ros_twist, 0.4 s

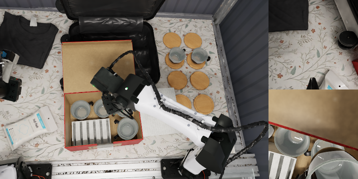R 230 -27 143, 19 9 -98, 37 -93 -1, 6. L 292 306 182, 54 -15 -83, -26 -97 1, 0. Camera 1 7 886, 35 -13 -93, -4 -99 12

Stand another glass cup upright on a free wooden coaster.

right_twist: {linear: {x: 0.040, y: -0.039, z: 0.132}, angular: {x: -0.03, y: 0.00, z: 0.05}}
right_gripper: {position: 0.000}
left_twist: {linear: {x: 0.000, y: 0.000, z: 0.000}, angular: {x: 0.00, y: 0.00, z: 0.00}}
left_gripper: {position: 0.000}
